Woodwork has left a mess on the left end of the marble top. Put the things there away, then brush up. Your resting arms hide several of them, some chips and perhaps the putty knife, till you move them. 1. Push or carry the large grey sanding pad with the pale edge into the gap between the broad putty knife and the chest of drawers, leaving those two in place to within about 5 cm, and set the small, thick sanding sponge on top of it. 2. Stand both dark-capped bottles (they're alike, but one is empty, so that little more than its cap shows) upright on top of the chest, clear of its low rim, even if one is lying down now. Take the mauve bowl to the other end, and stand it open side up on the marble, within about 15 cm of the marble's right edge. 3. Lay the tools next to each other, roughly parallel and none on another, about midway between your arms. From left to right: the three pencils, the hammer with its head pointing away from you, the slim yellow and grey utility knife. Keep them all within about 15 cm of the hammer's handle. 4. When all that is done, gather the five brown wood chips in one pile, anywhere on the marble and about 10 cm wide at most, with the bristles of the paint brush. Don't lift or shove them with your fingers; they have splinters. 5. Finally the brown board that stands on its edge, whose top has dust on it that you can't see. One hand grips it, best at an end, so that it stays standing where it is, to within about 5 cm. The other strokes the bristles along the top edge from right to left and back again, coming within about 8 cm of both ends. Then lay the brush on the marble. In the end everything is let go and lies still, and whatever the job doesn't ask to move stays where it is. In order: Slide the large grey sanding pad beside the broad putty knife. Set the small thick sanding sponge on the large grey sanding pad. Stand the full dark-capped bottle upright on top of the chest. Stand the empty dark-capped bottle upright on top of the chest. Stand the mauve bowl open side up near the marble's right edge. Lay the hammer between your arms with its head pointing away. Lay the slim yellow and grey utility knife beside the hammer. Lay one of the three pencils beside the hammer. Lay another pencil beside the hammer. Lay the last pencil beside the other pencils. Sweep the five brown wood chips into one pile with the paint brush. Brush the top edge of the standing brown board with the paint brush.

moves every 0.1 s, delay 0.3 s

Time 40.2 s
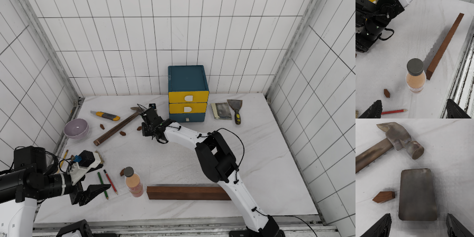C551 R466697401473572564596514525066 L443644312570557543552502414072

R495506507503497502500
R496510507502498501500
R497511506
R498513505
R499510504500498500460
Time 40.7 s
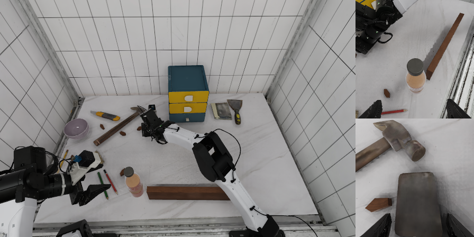C551 R464699403471570566595515526066 L443644312570557543552502414072

R500509503500498500460
R501508502499498500460
R501508501499498500460
R501508501499498500460
R501508501499498500460
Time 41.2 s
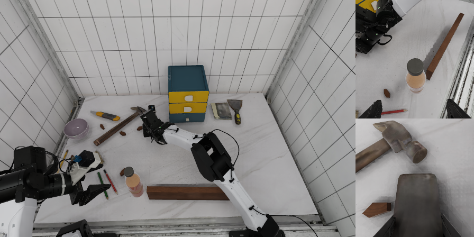C551 R464700404471568567595515526047 L443644312570557543552502414072

R501499499
R502490498498498500490
R502479497
R502468497498499499490
R502464496497499499490
R501461496
R501465496
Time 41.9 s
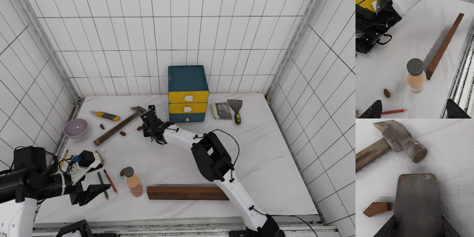C551 R464699404471570565595515526047 L443644312570557543552502414072

R503469496
R501471497
R500471498
R499471499
R499472499
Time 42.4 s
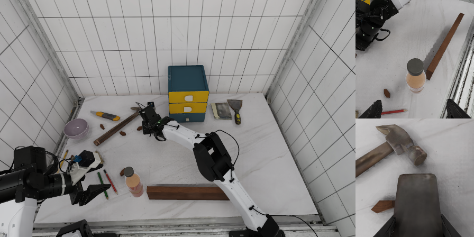C551 R464695403473573563596513526047 L443644312570557544552502414072

R499471500502500502490
R498471500502500503490
R498471500502500503490
R499475500502500502490
R500477499
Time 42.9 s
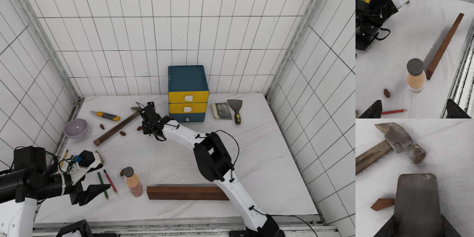C551 R464694403473573563596513526047 L443644312570557544552502414072

R500476500502500503490
R500477500502500503490
R500477500502500503490
R499477500502500503490
R499477500502500503490
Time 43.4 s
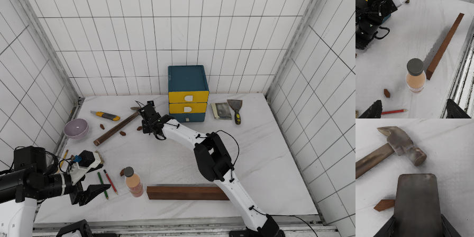C551 R464693403474573563596512526046 L443644312570557544552502414072

R499478499502500502490
R499478499502500502490
R499478500502500502490
R500478500502500503490
R500478500502500503490
R499477500502500503490
R499478500502500503490
R499477500502500503490
R499477500502500503490
R499478500502500503490
R499477500502500503490
R502466499504499503490
R505455499505498504490
R515445494505498504490
R523440491505499504490
R537437482505499503490
R545435476505499503490
R553440466505499502490
R554442462505499503490
R560454462504500502490
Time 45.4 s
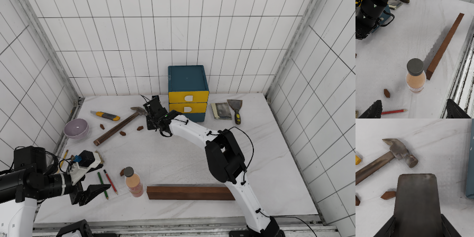C551 R476678397473572564596513526046 L443644312570557544552502414072

R564465465503500502490
R571478476503502501490
R576486485502503500490
R576491498502503500490
R575493506502503500490
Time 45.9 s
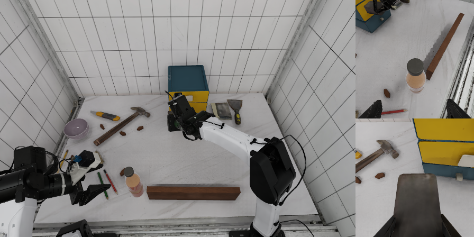C551 R502662382475571566596514522046 L443644312570557544552502414072

R574494511503502500490
R572495511503502499490
R566498523504501499490
R561500535504500499490
R546509552504498500490
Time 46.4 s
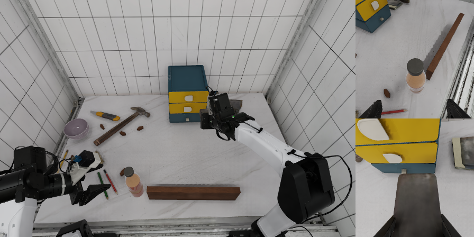C551 R538661386485571568599513509046 L443644312570557544552502414072

R533518565503497500490
R518527571504496500490
R512531571505496500490
R509532564505496500490
R509532559506496500490
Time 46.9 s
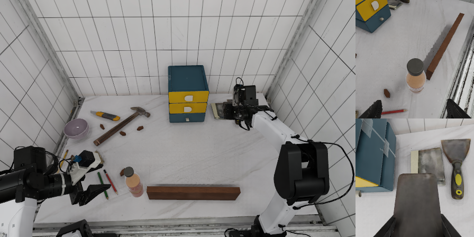C551 R561669406491572569599512501046 L443644312570557544552502414072

R510529546505497500490
R510527537505498500490
R504527521503498501490
R500529510502498501490
R497522504
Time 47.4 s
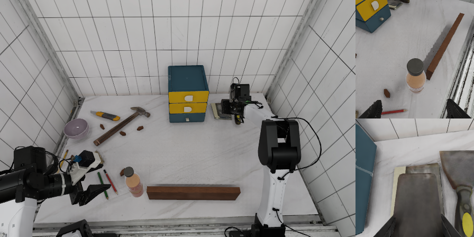C551 R565687427490572569599512502046 L443644312570557544552502414072

R497518502501499502490
R496518501
R496518500499500502490
R496520499
R496521498
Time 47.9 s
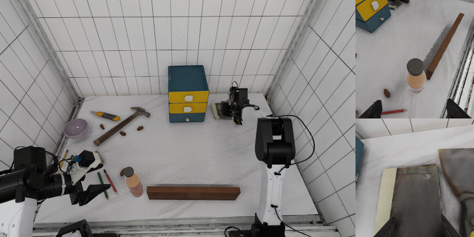C551 R565692429490571570599512502046 L443644312570557544552502414072

R497519497
R497517497
R498513497
R498511498
R498512498
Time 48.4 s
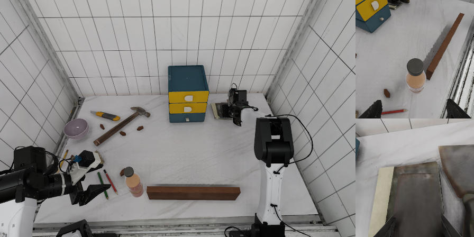C551 R565695429490571570599512502046 L443644312570557544552502414072

R497512497
R497512497
R498512497
R498512497
R498512497
R497512497
R498512497
R498512497
R498512497
R497512497
R497512497
R498512497
R499508498
R499506498
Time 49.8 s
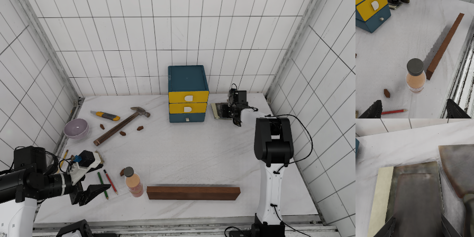C551 R565696429490571570599513502046 L443644312570557544552502414072

R498506498
R498506498
R499506497
R499505497
R499506497
R498505497
R498505497498499501523 L503503502499500500500
